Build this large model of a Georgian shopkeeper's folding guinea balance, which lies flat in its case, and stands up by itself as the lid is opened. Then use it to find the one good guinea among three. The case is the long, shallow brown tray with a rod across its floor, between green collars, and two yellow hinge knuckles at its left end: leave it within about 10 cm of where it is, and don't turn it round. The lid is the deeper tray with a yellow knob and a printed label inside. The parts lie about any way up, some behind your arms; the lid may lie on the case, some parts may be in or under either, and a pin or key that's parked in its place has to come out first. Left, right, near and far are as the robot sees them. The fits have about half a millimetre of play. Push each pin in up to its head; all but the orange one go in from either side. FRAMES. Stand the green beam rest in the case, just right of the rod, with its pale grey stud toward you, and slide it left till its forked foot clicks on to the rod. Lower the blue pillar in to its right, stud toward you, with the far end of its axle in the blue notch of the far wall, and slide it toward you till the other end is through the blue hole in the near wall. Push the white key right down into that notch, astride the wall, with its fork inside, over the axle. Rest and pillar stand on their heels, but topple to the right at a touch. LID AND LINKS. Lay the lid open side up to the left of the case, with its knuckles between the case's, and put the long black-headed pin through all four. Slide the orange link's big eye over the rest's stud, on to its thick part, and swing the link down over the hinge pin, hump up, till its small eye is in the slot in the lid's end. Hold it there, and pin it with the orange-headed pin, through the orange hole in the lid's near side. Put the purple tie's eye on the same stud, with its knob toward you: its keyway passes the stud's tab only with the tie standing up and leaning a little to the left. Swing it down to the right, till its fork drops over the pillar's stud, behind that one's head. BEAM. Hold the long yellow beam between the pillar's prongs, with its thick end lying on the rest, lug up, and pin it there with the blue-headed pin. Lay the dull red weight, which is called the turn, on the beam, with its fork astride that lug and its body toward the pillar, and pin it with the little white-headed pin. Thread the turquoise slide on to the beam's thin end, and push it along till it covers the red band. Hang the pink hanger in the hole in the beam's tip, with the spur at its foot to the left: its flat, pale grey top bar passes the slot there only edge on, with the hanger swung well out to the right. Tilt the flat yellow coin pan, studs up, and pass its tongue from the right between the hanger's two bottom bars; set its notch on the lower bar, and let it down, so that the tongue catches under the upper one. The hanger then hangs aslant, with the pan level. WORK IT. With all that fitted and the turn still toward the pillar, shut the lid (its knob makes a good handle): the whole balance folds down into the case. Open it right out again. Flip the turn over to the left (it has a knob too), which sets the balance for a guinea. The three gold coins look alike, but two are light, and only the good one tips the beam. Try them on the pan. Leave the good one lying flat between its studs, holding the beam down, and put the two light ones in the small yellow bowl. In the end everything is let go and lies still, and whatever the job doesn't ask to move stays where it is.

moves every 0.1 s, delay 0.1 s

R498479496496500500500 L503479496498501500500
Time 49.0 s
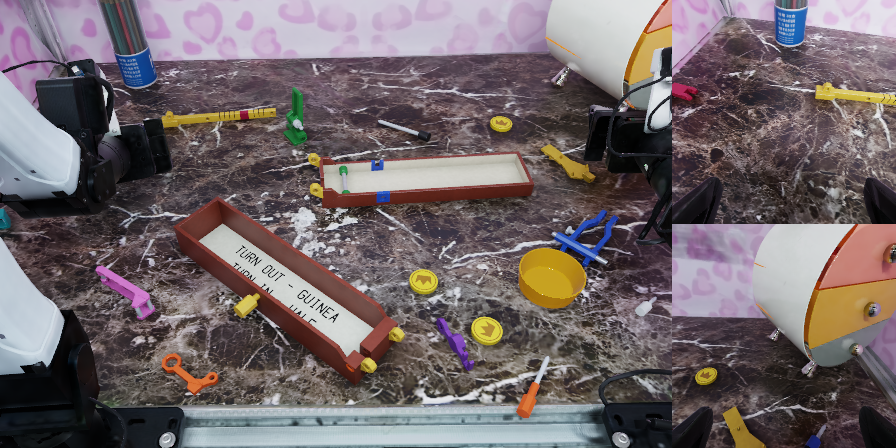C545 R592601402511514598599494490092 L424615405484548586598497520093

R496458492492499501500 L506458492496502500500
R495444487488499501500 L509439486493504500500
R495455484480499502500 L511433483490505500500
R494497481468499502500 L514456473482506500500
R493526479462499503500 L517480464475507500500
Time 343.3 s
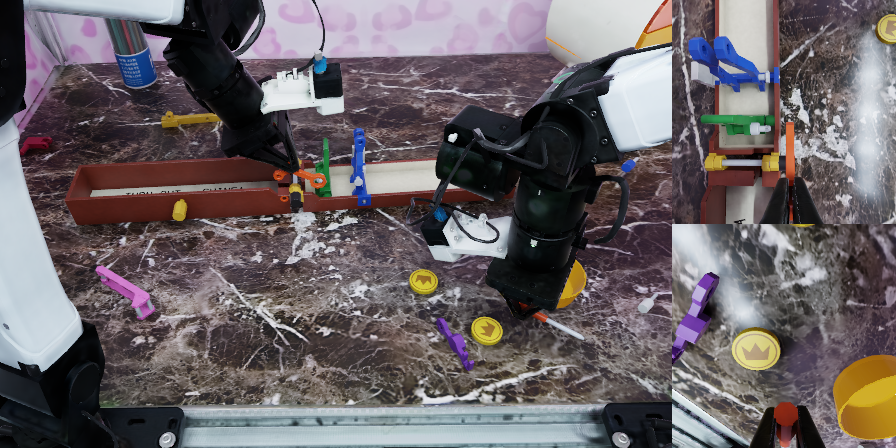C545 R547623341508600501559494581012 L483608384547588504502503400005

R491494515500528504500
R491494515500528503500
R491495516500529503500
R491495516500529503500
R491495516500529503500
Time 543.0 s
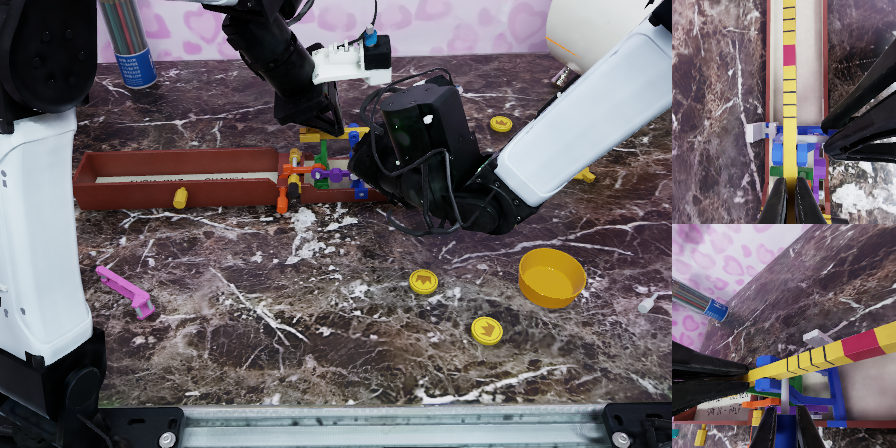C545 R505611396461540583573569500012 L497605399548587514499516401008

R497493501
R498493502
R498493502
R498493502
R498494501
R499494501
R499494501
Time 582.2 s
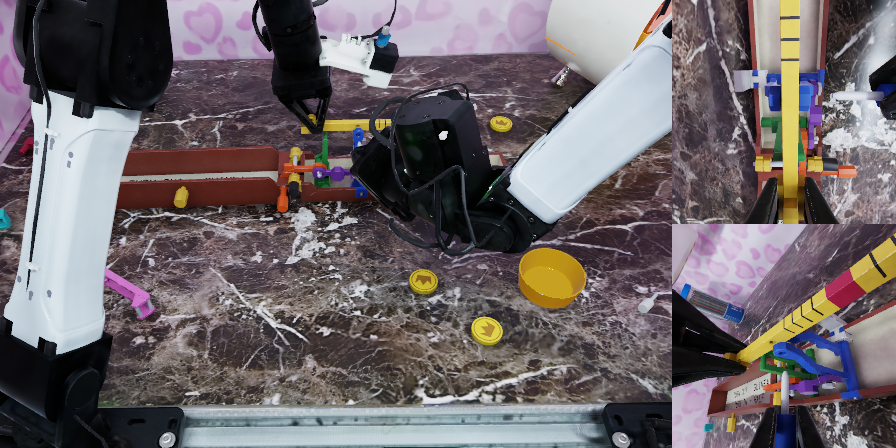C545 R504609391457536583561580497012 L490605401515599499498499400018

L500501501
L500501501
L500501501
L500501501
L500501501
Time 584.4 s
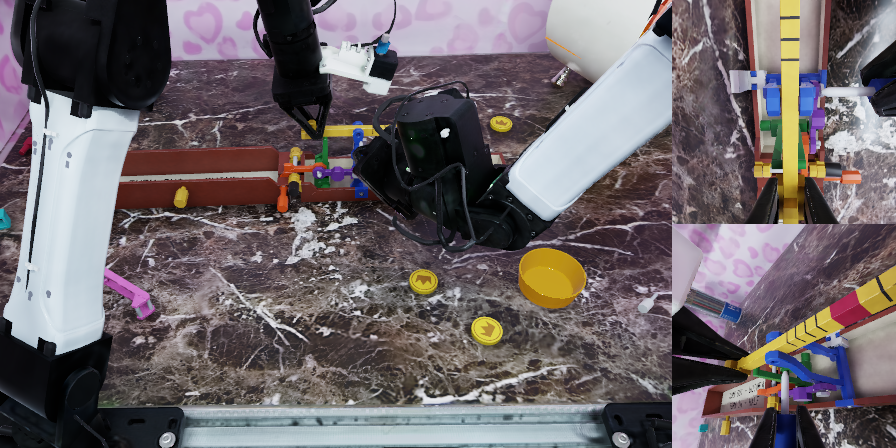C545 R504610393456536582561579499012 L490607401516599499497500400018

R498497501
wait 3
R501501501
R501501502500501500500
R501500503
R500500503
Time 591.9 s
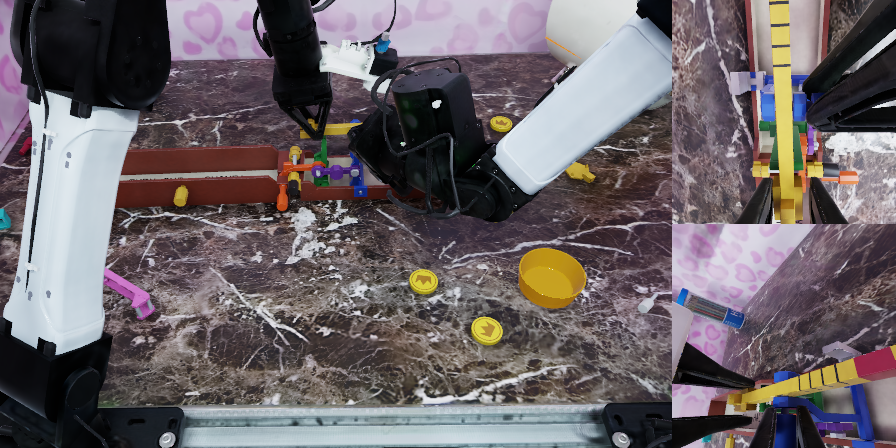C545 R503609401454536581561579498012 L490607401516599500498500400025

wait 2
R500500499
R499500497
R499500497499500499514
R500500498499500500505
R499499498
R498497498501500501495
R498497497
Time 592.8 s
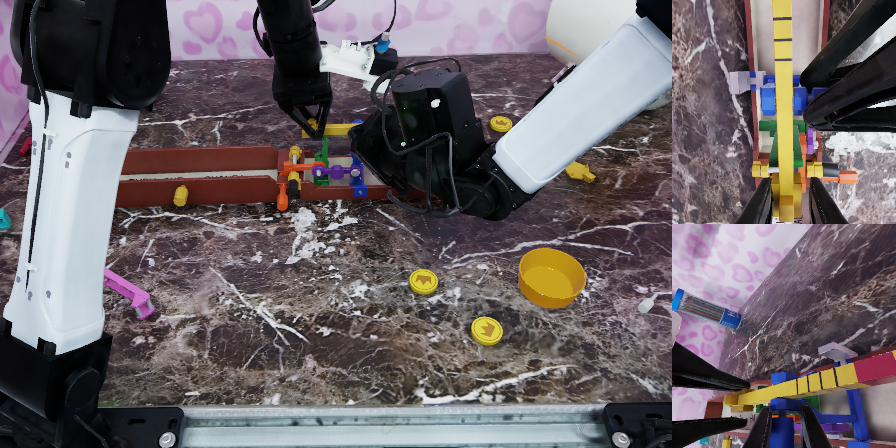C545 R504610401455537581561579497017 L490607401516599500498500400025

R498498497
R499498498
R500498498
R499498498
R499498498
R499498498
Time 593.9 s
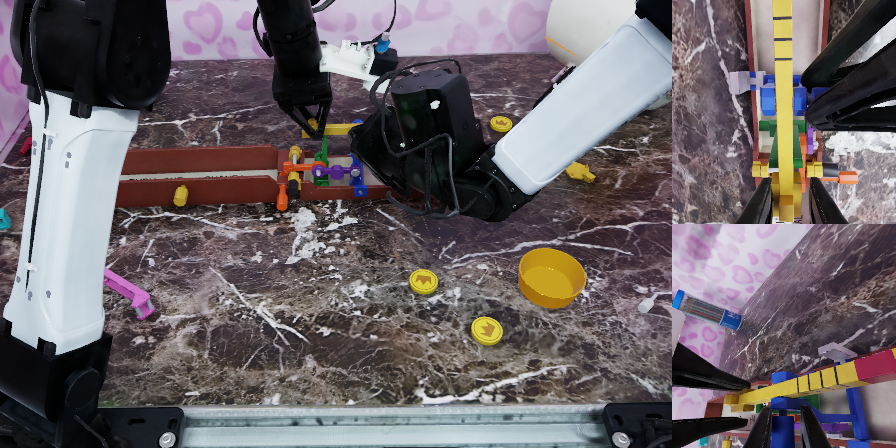C545 R504609401456537582562579498017 L490607401516599500498500400025

hold
R500499500500499500495
R500499500500500500495
R500499500499499500493
R500500499499500500494
R500501499499500500494
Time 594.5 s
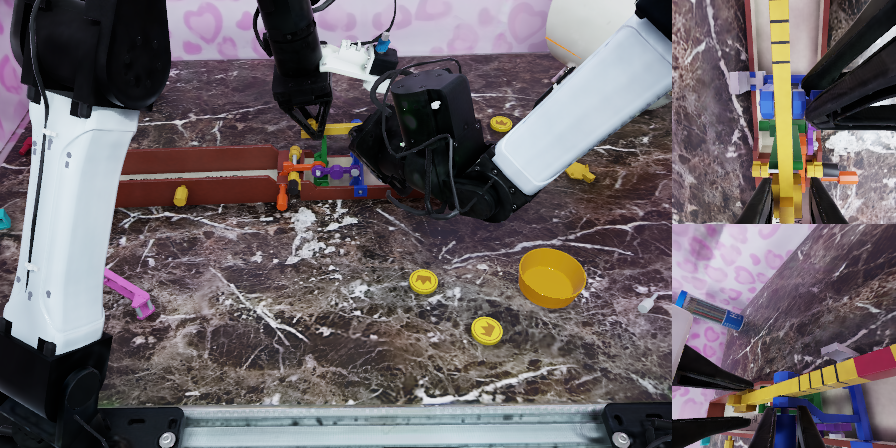C545 R503609401455536582561579498012 L490607401516599500498500400025

R501501500499500500495
R501501499499500499495
R501501500499500499505
R500501500
R500500500
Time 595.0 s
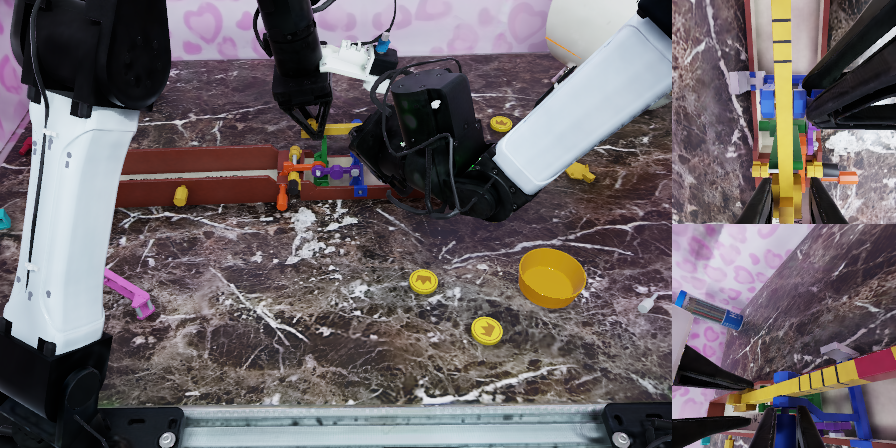C545 R503609401456537582561579498012 L490607401516599500498500400025

hold
R501501502
R502501504
R501501505
R500501505
R500501506
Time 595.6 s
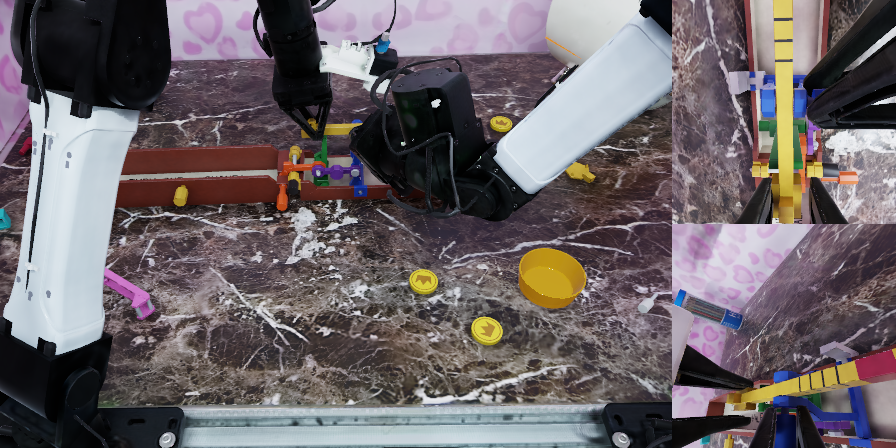C545 R503609401455537581561579497012 L490607401516599500498500400025

R500501506
R500501506
R500501506
R500501506
R500501506
R500501505
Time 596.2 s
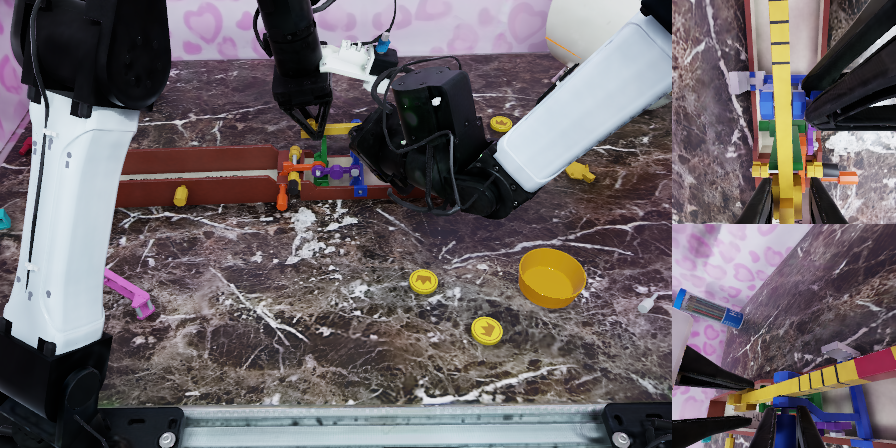C545 R503609401455537581561579498012 L490607401516599500498500400025

R501501505
R501501505
R501501505
R501501504
R501501502
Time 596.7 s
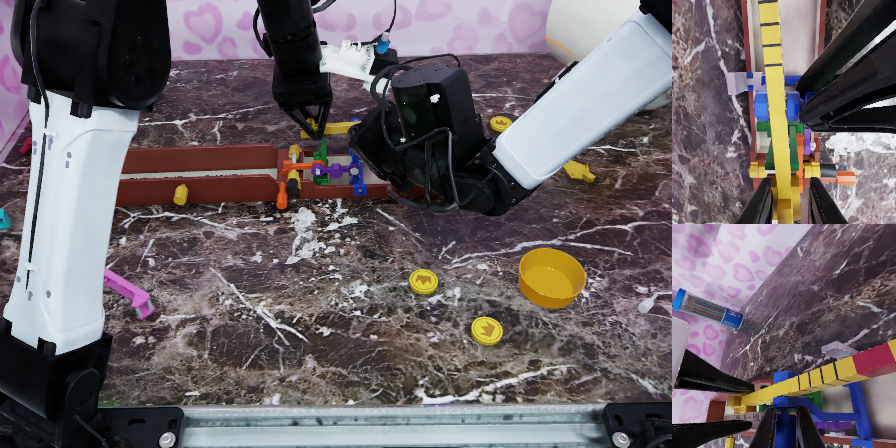C545 R503609402455538581561579497012 L490607401515599500498500400025

R501501501
R501501501
R501501501
R502501501
hold
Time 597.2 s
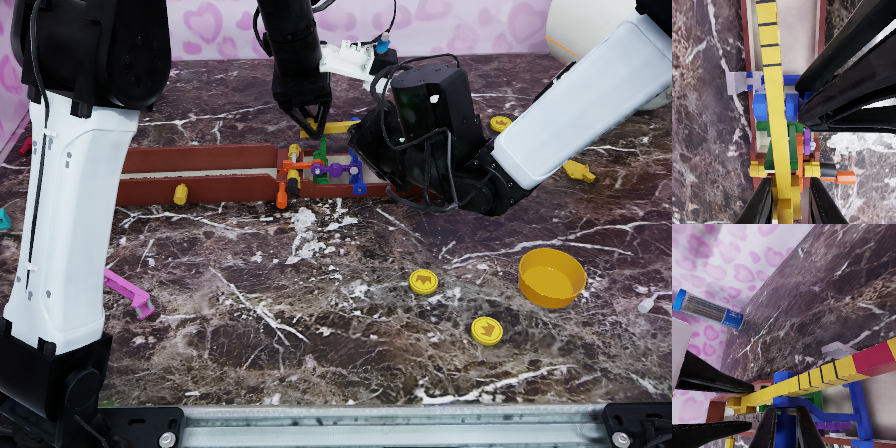C545 R503609402454537581561579498012 L490607402515599500498501400025

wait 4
R501500499
R500500498
R500500498500500500514
R500500498500500500505
hold
R496498495500498501495
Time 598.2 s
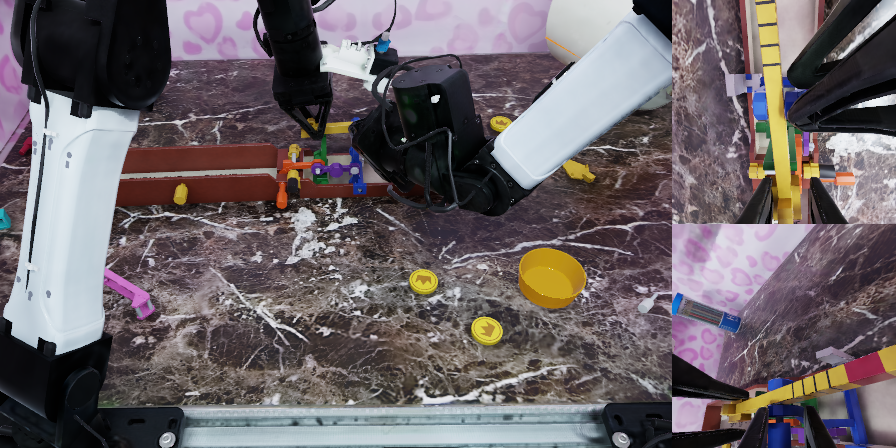C545 R504609403456537582561579497018 L490607401516599500498500400025

R496500494
R496500495
R497500495
R498500496
R498500496
R498500496
R498500497
R499500497
R498500497
R498500497
R499500497
R499500498
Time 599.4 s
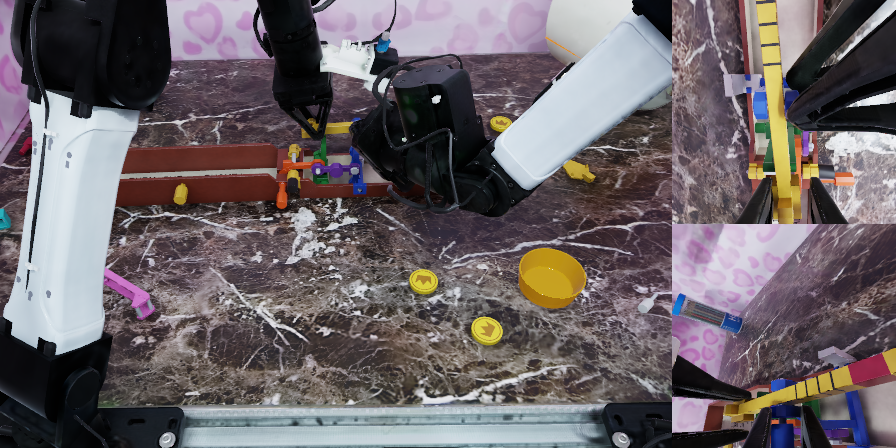C545 R504609403456537582561579497017 L490607401516599500498500400025

R499500498
hold
R500500499500500499495
R499500499500500499495
R500500499500500500495
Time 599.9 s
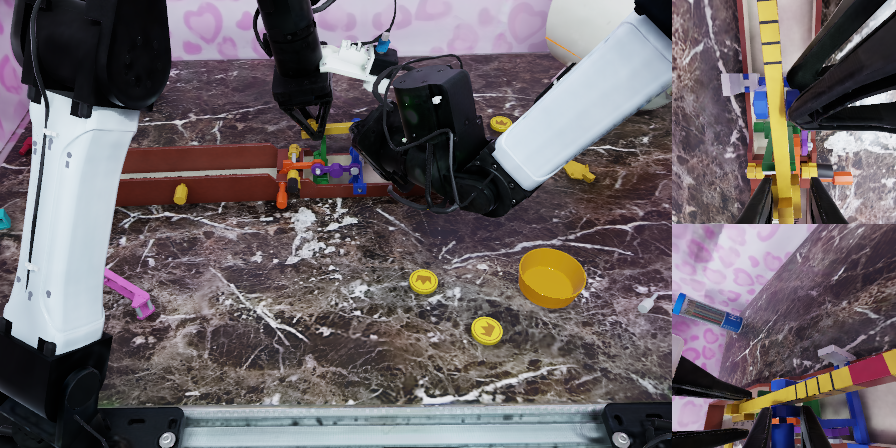C545 R504609403456537582561579497017 L490607401516599499498500400025

R499500500500500500505
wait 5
R500501502
R501501504
R501501506
R501501507
R501501508
R501501509
R501501509
R500501508
R499501507
R499501507
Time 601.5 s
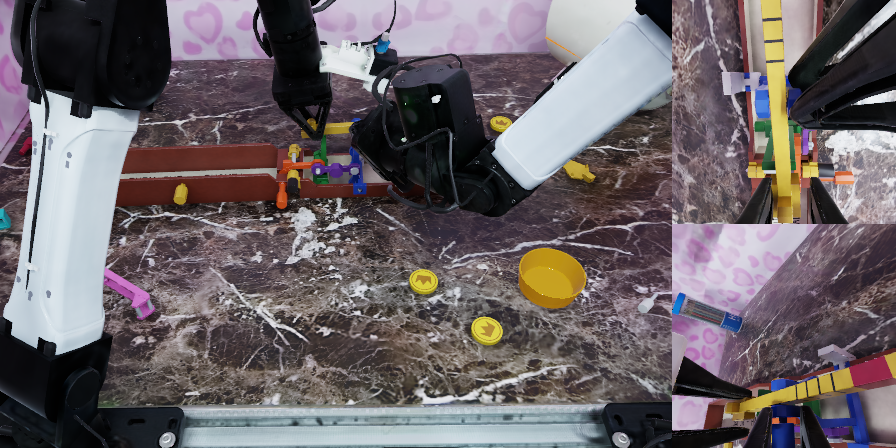C545 R504609403456537582561579497017 L490607401516599500498500400025

R499501507
R499501506
R499500504
R500500503 L500500497
R501500502 L501500497
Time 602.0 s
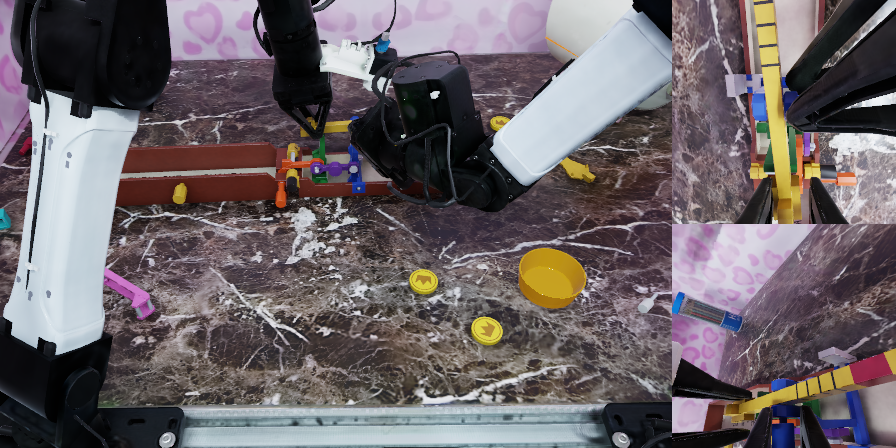C545 R503609404455537581561579498016 L490607402515599501498501400025

R501500502 L500500497
L500500497
L500500497
L501500497
L501500497
L500500497
L500500497
L500500497
L500500497
L500500497
L500500497
L500500497
L500500497
L499494498
L497489498
L496484498
L495479498
R501500501 L495473497
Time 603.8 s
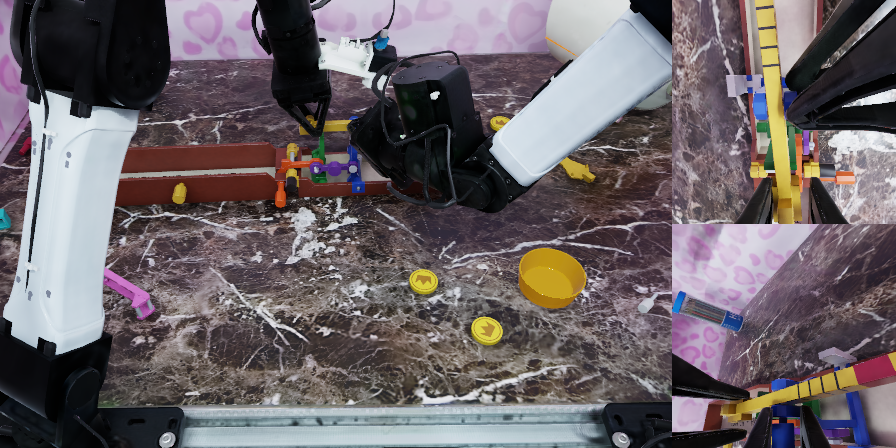C545 R503609404454537581561579498016 L490605402516599501498501400025

L495469497
R502500501 L488470494499501495500
L481475493500500490500
L474486496502499484500
L474486503507499480500
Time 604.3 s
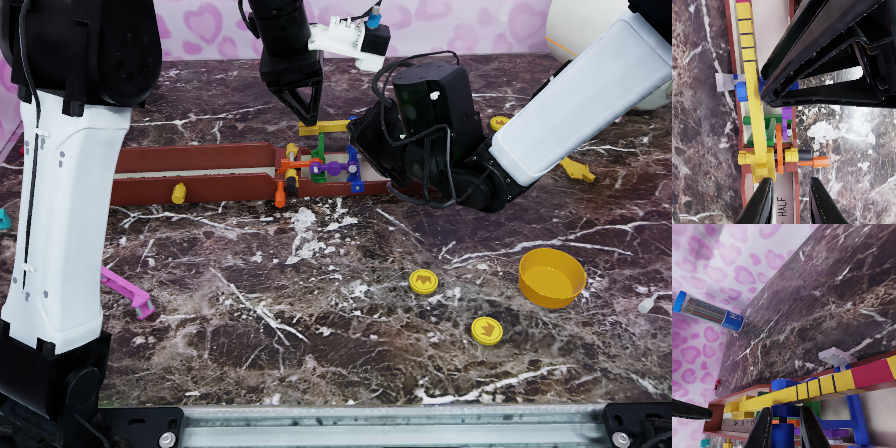C545 R503609404454537581561579499016 L485600396523597491499491400025

L480489510512500476500
L485494514515501475500
L487500516516501475495
L487502518516501475495
L487505519517501475495
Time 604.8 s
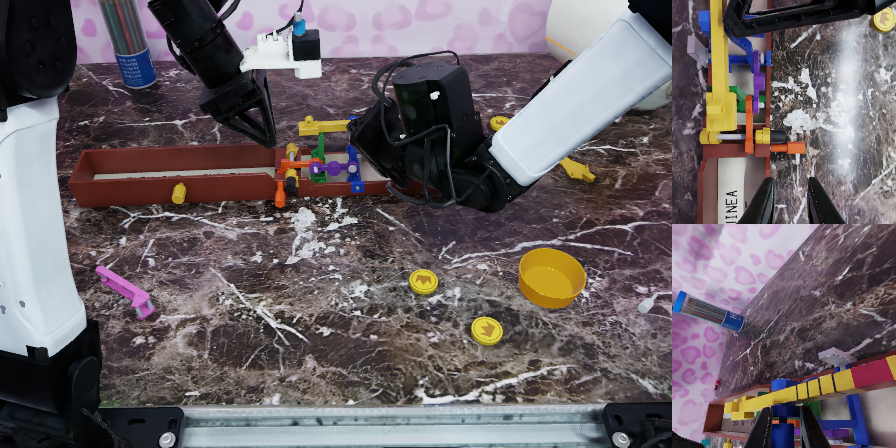C545 R503609404454537581561579499016 L475604391549587490502488401021

L487506519517501477500
L491502519517502482500
L493499520517502486500
L495498520517502489500
L494501517514501491500
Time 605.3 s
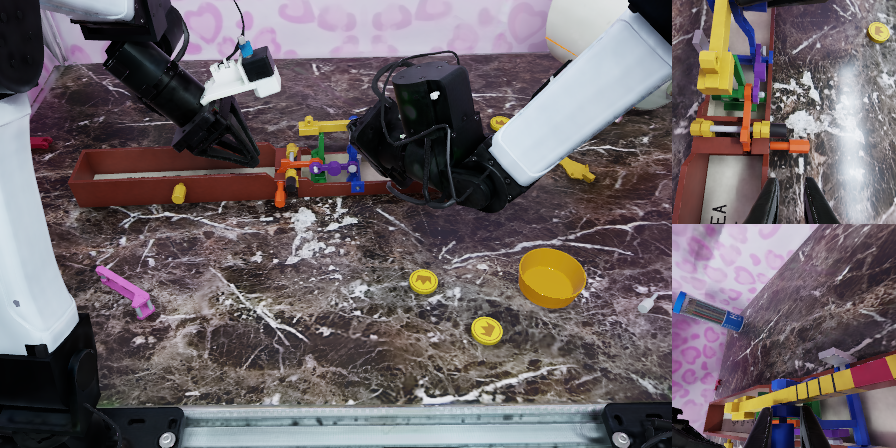C545 R503609404454537581561579498016 L470610390568573495501491400019

L493502516513501493500
L493502517512501495500
L493503516511501496500
L493506515509500496500
L493508513508500497500
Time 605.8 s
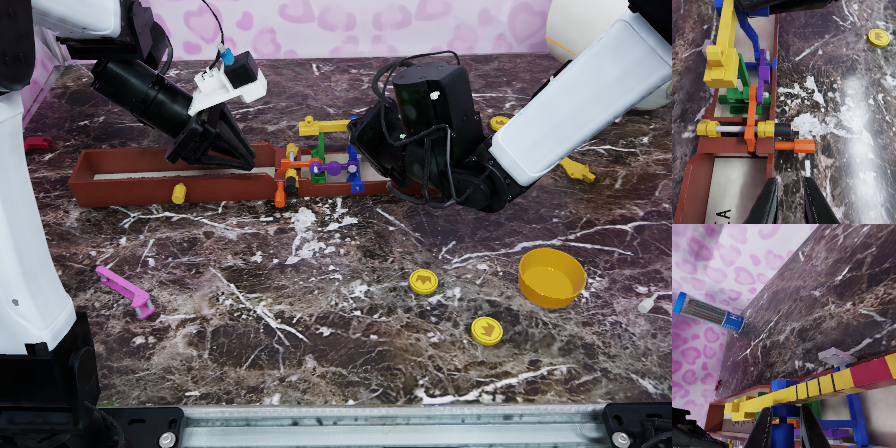C545 R503609404454537581561579498016 L469611391574567498501496400019

L493509512507500497500
L494506513508500499500
L494503514508500500500
L495502514507500501500
L495502514507500501500
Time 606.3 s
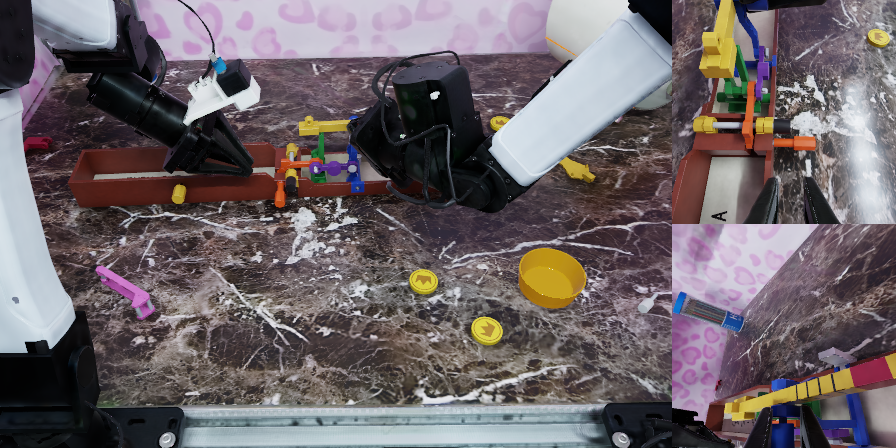C545 R503609404454537581561579498016 L468613391576565498501497400019

L495502513507500501500
L495502513507500501500
L495501512506500501500
L497500509504500501500
L499499507
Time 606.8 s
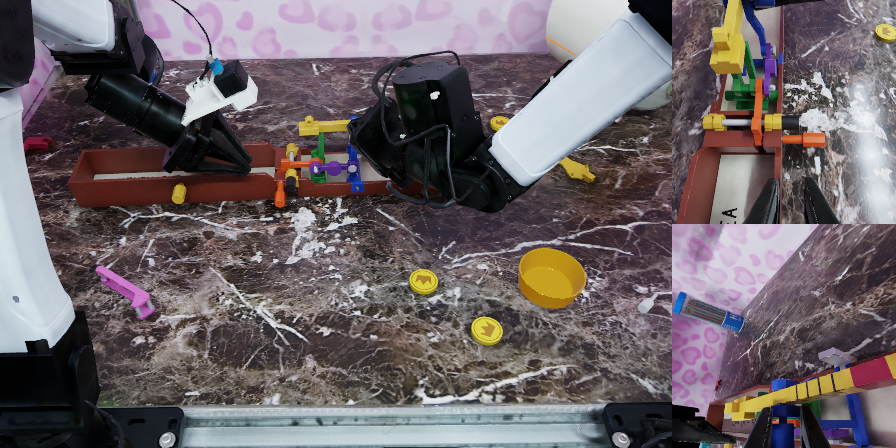C545 R503609404454537581561579498016 L467614393576564501500501400019

L499498505
L499498503
hold
hold
hold
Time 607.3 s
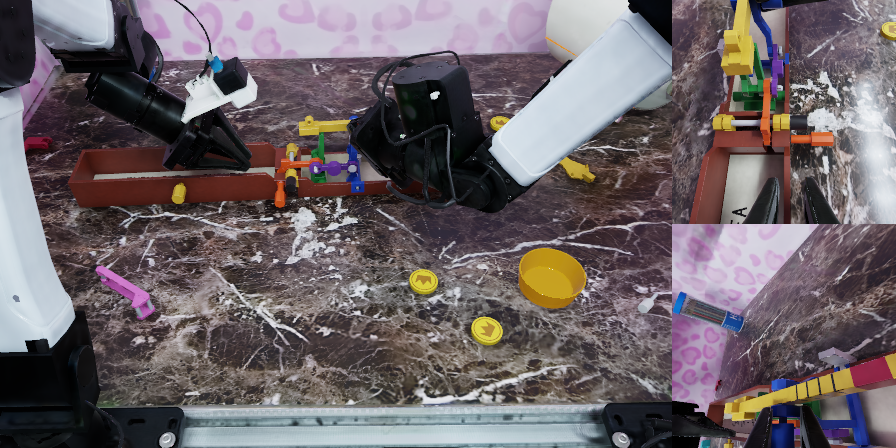C545 R503609404455537581561579498016 L467614394576564502500503400019

L503507500
L507513500
L507513500
L508516499
L509517497
L508516495
L508515495
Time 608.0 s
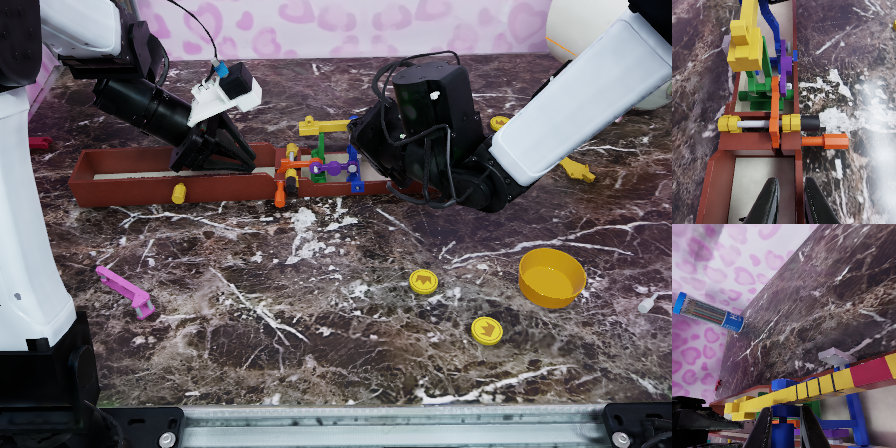C545 R503609404455537581561579498016 L469617396576564504501505400019

L508513495
L508511495
L508512494497499501500
L510513493
L510514492
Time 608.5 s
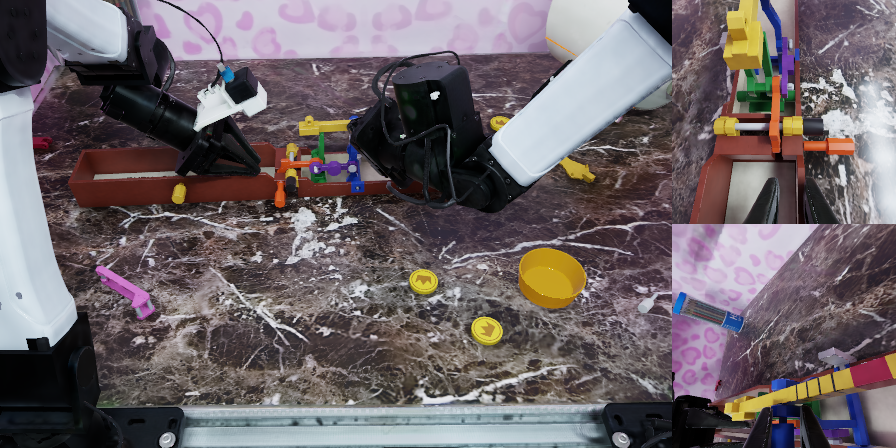C545 R503609404455536581561579498016 L470618397577564504502504400019

L510515492
L511516492498502502500
L511516492499502503500
L510516492499502503500
L508516492498502503500
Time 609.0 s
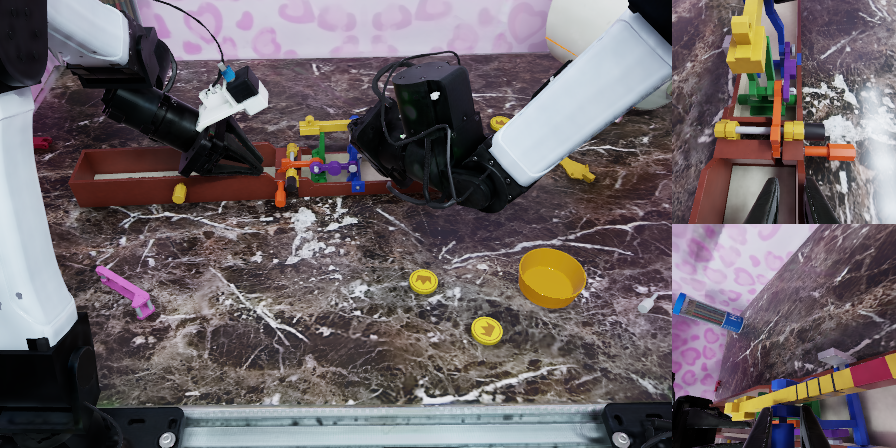C545 R503609404455536581561579498016 L471618397578562505504503400019

L508516492498502504500
L508516492498502504494
L507516492498502504494
L507516492499502504491
L505516493499502504493
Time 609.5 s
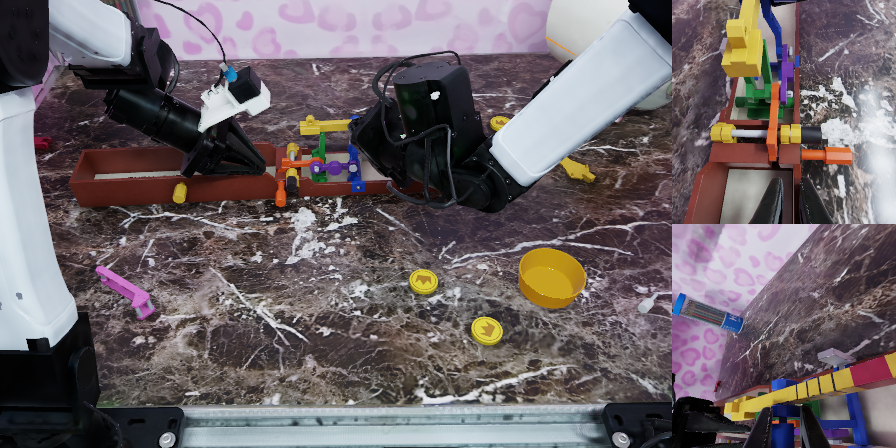C545 R504609404455536582561579498016 L471618396578562504503502400010

L505516495500502504495
L504516497501502505500
R498501499 L504516497501502505500
L502516495499501505500
L501516494498501505500
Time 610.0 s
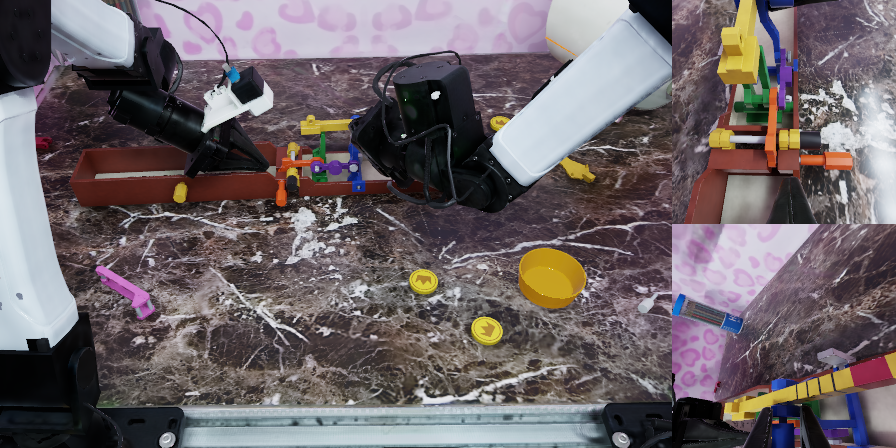C545 R504609404455536582561579498016 L472618396579561504502504400000

L501516493497500505500
L500515493497500505500
L500515492497500505500
L499515492496500505500
L499515492496500505500
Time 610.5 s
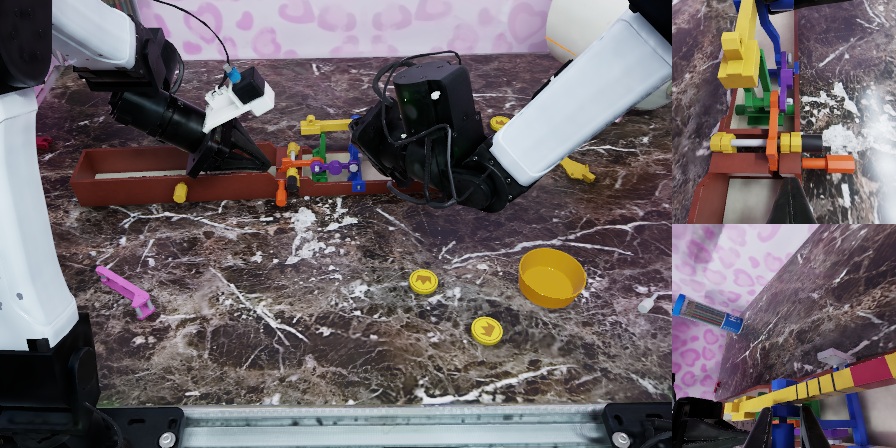C545 R504609404455536582561579498016 L473618397579561505502506400000

L499515492496500505500
L499515492496500505500
L499515492496500505500
L499515492496500505500
L499515492496500506500
L499515492496500506500
L499515492496500505500
L498515492496500506500
L498515492496500506500
R500500500500500499514 L497510494497500504500
R500500500500500499506 L496504497498500503500
R499499499 L496499499499500502500
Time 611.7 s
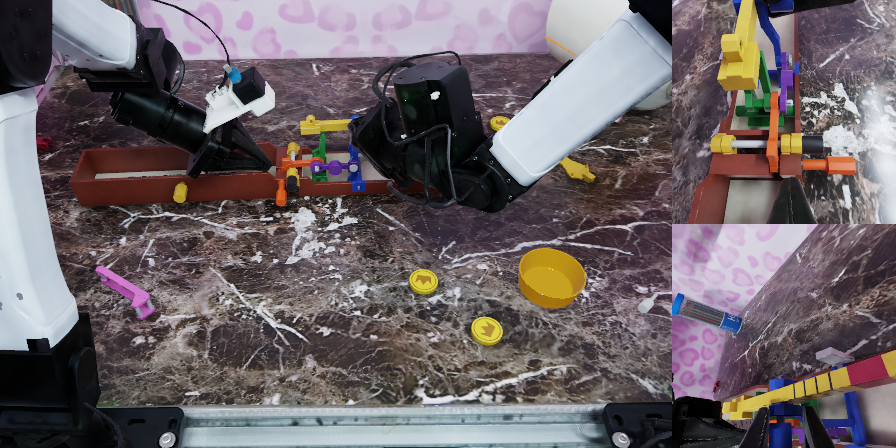C545 R504610404456538581562578497026 L473618397580560505502506400000

R497495499 L496493501500499501500
R498497499 L492484500500499501508
R498497499 L488475500500500501508
R498497498 L486467499500500500511
R498497497 L485461499501500499507
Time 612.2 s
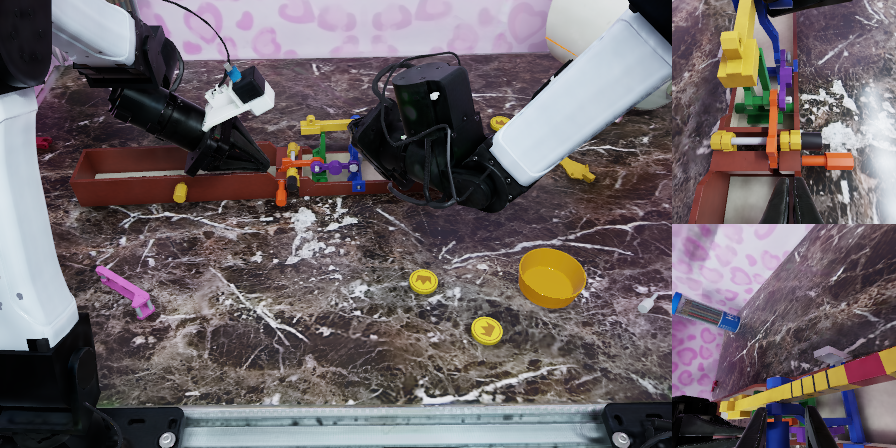C545 R504610404456538581562579497023 L471617397578562504501505400009

R498497496 L488461497
R498497495 L491462496502500498508
R499496496 L493464496502500497508
R500495496 L493467497502500497505
R500495497 L494468498502499497500
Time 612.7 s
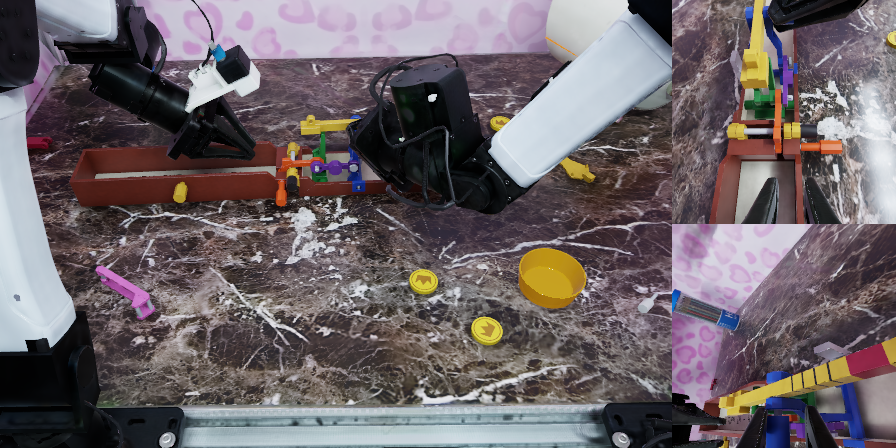C545 R503610403455538581562578497023 L468611397578563503501504400020

R500495496 L494468498503499497500
R500495496 L495468498503499497500
R500495496 L496469499503499497500
R500495494 L497472500503499497500
R500493494 L498475499503500497500
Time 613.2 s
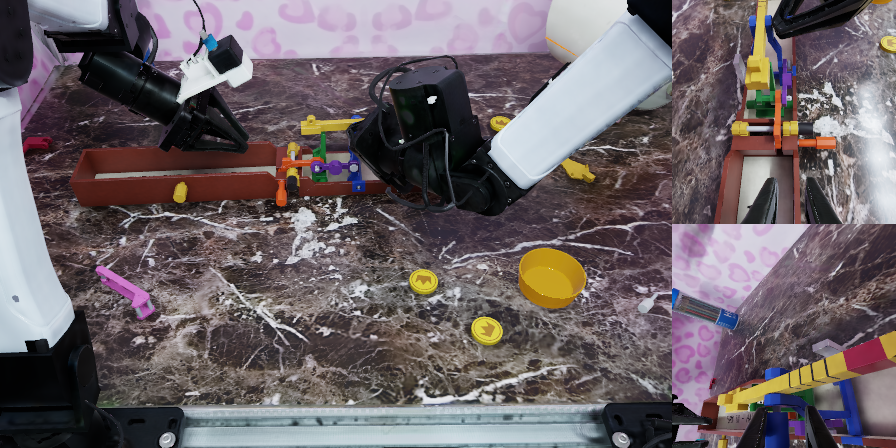C545 R504611403456539581563578497023 L467608396578563503501504400020

R500493495 L498477499503500497500
R500493496 L498477500503499497500
R500494498 L499479501503499497500
R500493498 L500485500502500497500
R500494499 L502492500501500497500
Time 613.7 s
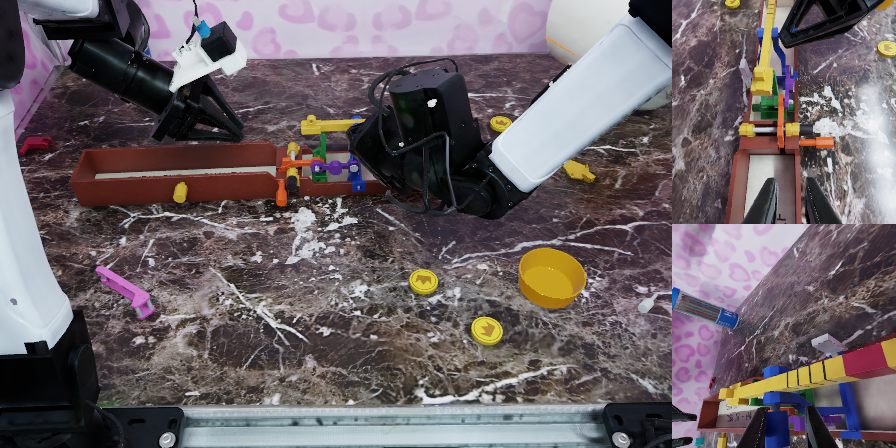C545 R503611402456538581563578497023 L466602397578563505501507400020

R500494500 L502499499
R500494501 L502501499
R500494501 L501502499
R499494501 L500502499
R499495501 L500503499
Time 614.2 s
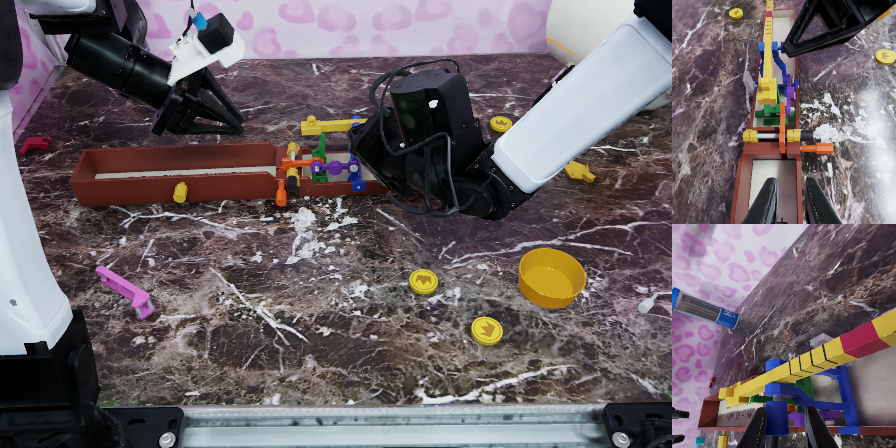C545 R504610401456539581563578497023 L466601397579561505501507400020

R499496501 L500503499
R499496501 L500503500
R499496501
R499496501
R499497501
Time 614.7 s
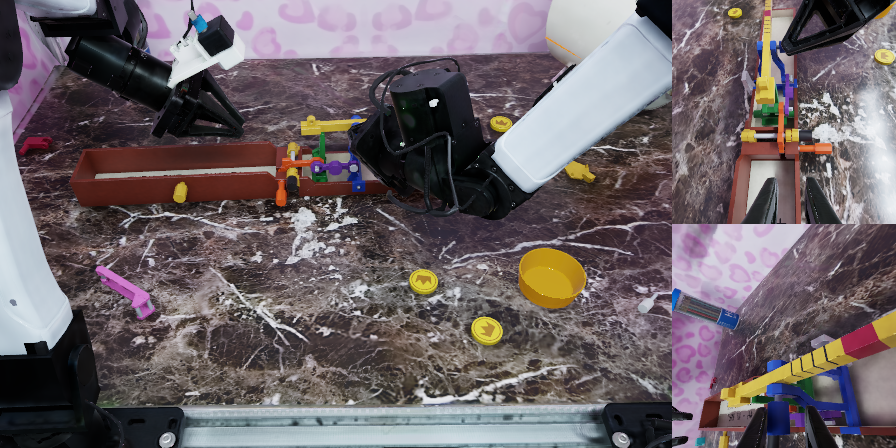C545 R504610401456538581562578497023 L466602396579561505501507400020

R499497501
R499498501
R499498501
R499498501
hold
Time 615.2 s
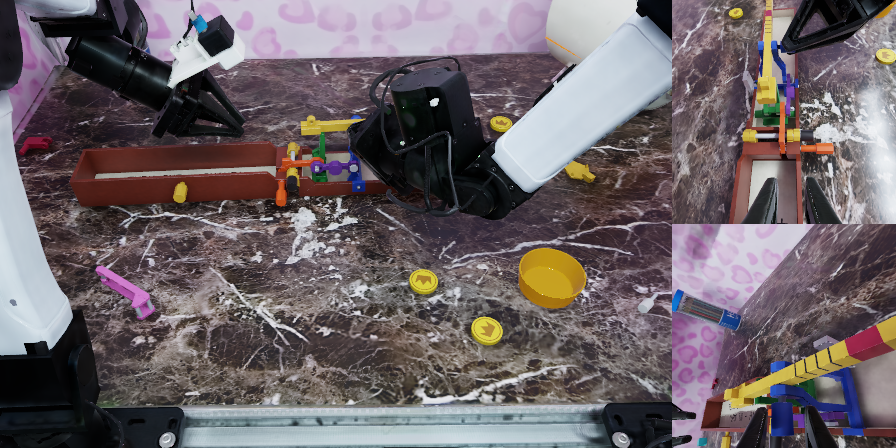C545 R504609401456537582562579497023 L466602397579561505501507400020

R499500501500500501495
R499500501500500501495
R499500500499500501494
R500501500499499500494
R500501500499499500494
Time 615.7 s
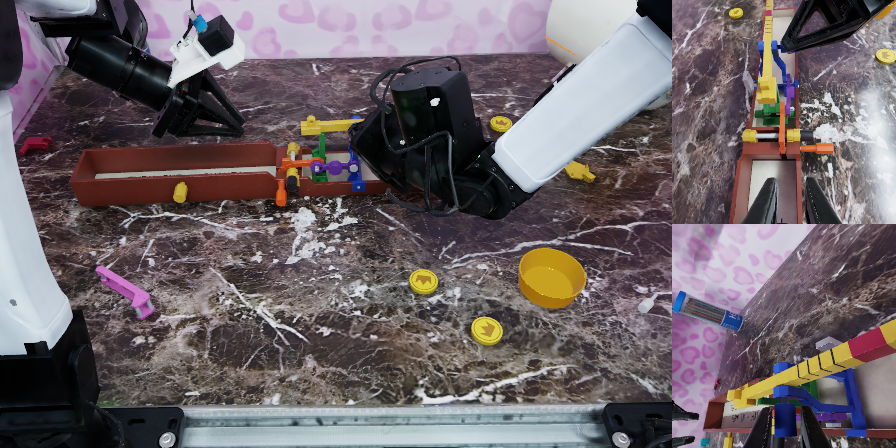C545 R503609401456537582561579497014 L466602397579561505501507400020

R500501500499499500495
R500501500499499500495
R500501500499499500495
R499501500500499500495
R499501499500500500507
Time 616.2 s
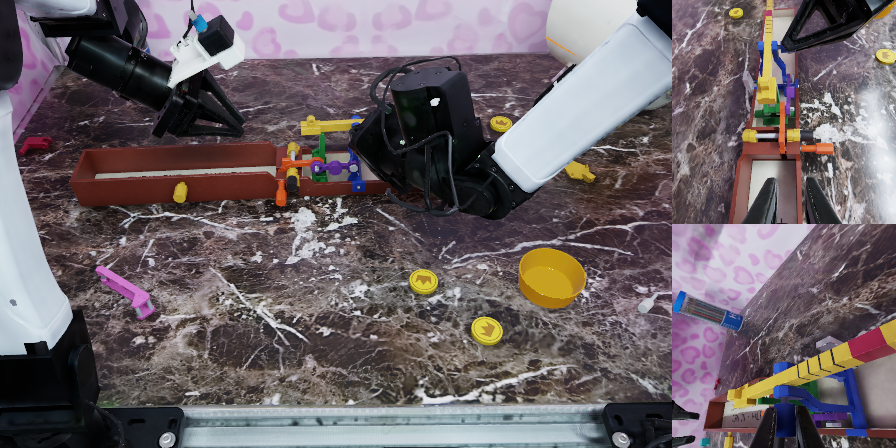C545 R503609401455537582561579498012 L466602397579561505501507400020

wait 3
R501501502
R502501504
R502502505
R501502504
R501502505
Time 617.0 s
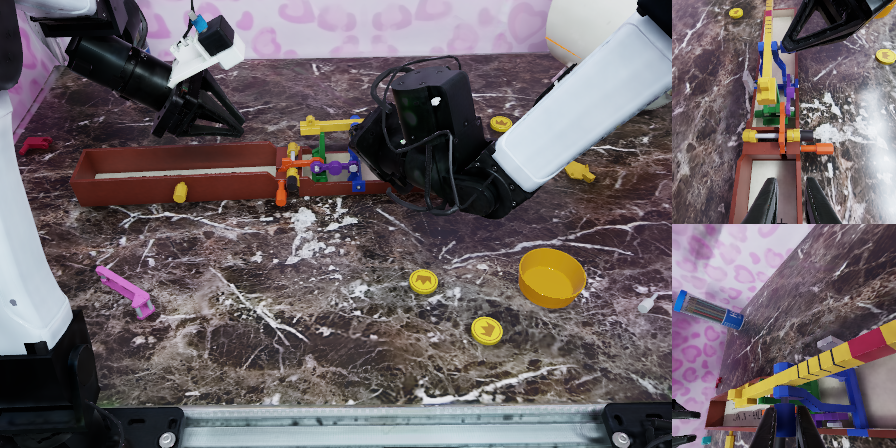C545 R503609402455537581561580498012 L466602397579561505501507400020

R500502505
R500502505
R500502504
R500502504
R500502504
R500502503
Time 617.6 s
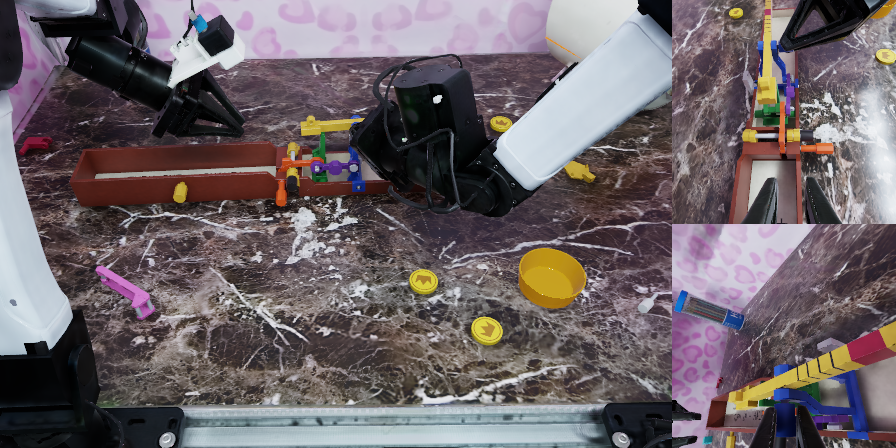C545 R503609402454537581560580498012 L466602397579561505501507400020

R500502503
R500502502
R501502501
hold
hold
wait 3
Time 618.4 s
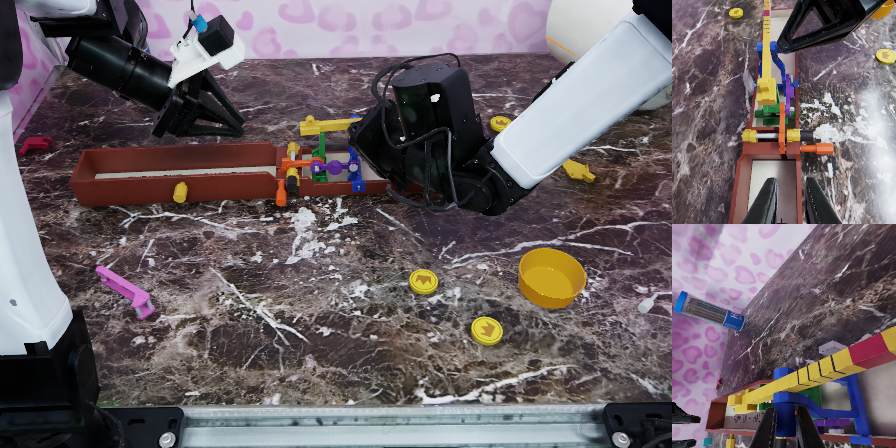C545 R503609403454536581560580498012 L466602397579561505501507400020

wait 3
R500501499
R498501497502500499500
R498501497
R500501498
R501501499501501500514
R501501499500501500511
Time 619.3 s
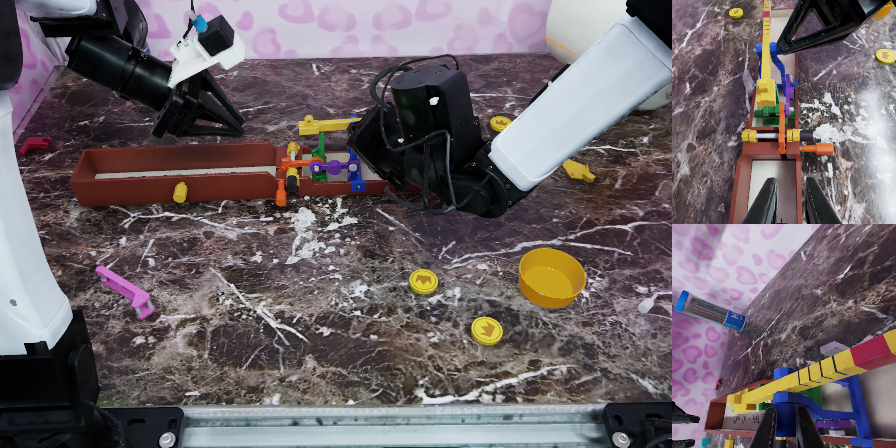C545 R503609403455535582561579499016 L466602397579561505501507400020

R501501498500500500506
R500499497
R499499497
R499499497
R500499498
R500499498
R499499498
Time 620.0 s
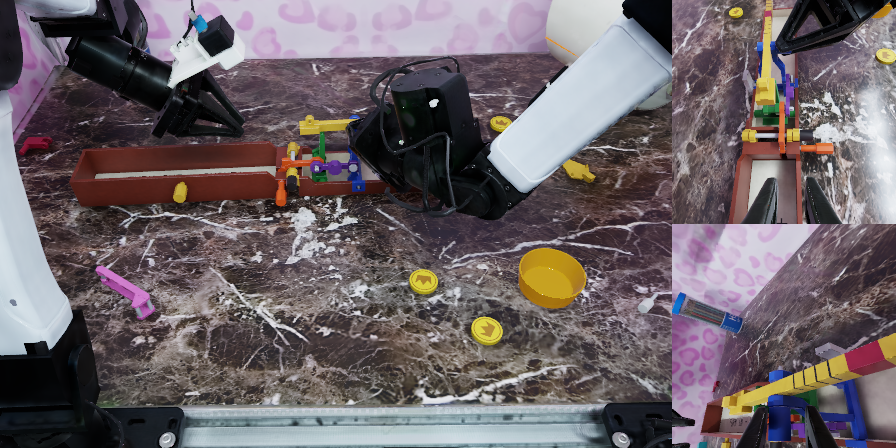C545 R504610403456536582562579498023 L466602397579561505501507400020

R499498499
R498497499
R498497499
R498497499
R499497499
R499497499
R499497499
R499497500
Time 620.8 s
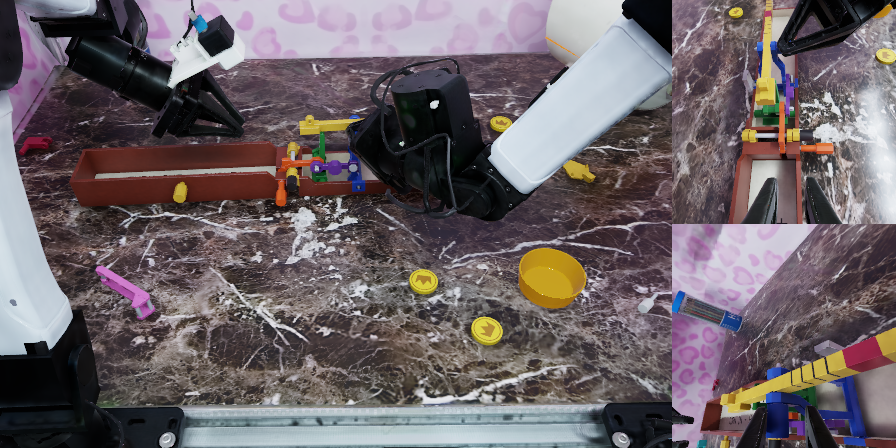C545 R503610403455536582561579499023 L466602397579561505501507400020

R500498500
hold
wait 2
R502498497 L493502502494495504500
R503497493 L487504504489491508500
R505496491 L482505507486487511505
